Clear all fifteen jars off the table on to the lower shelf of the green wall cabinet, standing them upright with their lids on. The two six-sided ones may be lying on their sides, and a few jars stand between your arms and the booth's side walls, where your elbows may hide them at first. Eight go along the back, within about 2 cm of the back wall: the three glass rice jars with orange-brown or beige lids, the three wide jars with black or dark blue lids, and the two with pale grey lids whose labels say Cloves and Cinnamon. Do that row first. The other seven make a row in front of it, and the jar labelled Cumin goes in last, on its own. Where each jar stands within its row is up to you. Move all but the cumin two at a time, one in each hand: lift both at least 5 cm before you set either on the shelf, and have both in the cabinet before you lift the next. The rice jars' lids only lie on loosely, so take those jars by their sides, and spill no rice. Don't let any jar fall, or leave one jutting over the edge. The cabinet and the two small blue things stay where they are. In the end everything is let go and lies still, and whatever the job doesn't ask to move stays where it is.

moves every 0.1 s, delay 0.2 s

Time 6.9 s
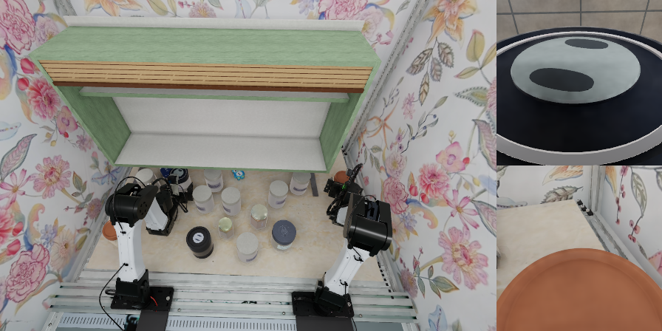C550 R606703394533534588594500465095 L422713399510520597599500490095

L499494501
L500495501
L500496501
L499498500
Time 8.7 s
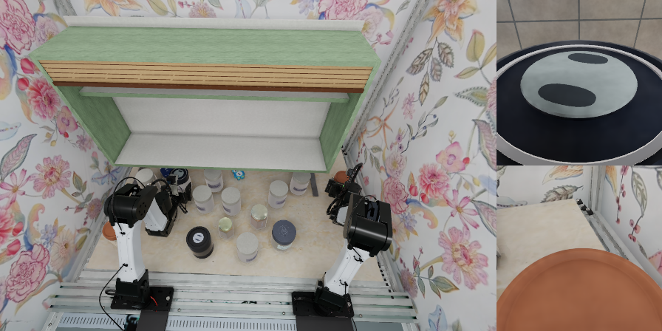C550 R606703393533535588594500465086 L422711397511519598599499489081

R495455481504498498490 L502478486503500500490
R493454479505499497490 L503474484504500500490
R488453473505500497490 L503471479504500500490
R486448473506500497490 L504469478504500500490
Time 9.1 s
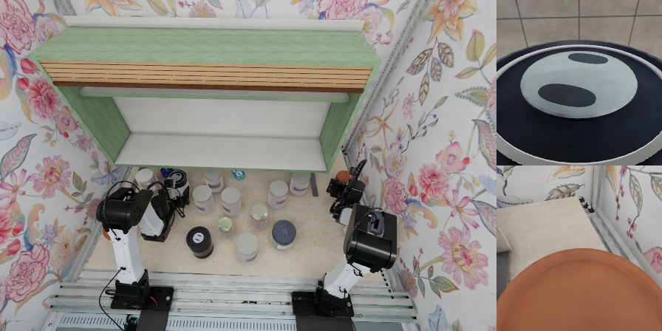C550 R604696388530540587594501466086 L422709390511522597599499489081

R484447475506501497490 L505470479503500500490
R483450475506502497490 L506472480
R479454476505502497490 L506466484
R478458477504503498490 L506461486
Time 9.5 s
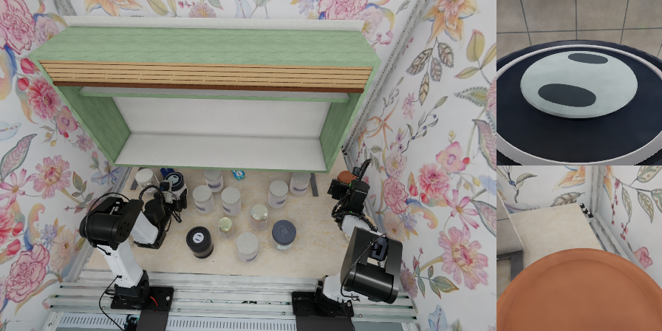C550 R600684380531539587594501466086 L422701382512520597599500488081

R477459479503503499490 L506456491
R477458481504504499490 L505457494
R477453486505504498490 L505463499496499501490
R477445491507504498490 L506462503495499501490
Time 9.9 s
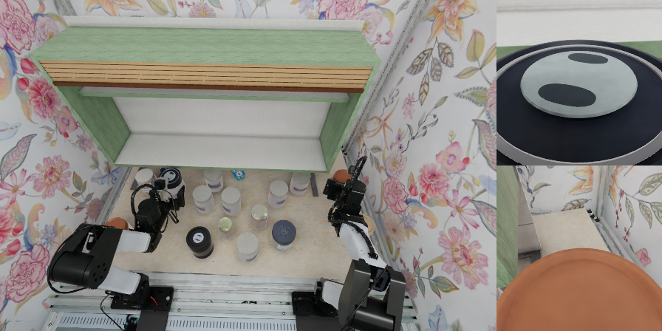C550 R591676373530540587594500467086 L424686377513515598599500487081

R477440496509504498490 L506458505496499500490
R477439497510504498490 L506455504497499500490
R474442501509503499490 L506454508
R471444504509501499490 L507454512499499500490
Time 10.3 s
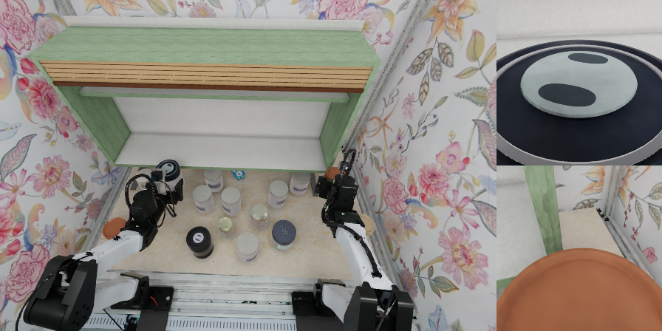C550 R580668372529541586595498469086 L425673377513516598599500487081

R483453503509502500490 L505467510
R496466501509504500490 L503479506
R506477498507505500490 L501490502
R507480498507505500490 L501490502
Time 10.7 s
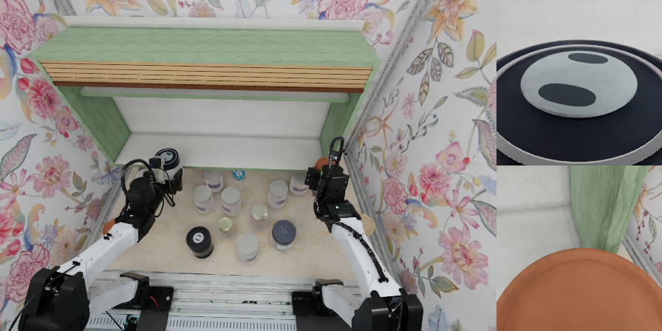C550 R570657374526539588596498472086 L427662380513518598599501487081

R505478500508504500490 L502485503504499499490
R504476501509503500490 L502482503505499498490
R504476501509502500490 L502482503505499498490
R503477501508502500490 L501484503505499498490
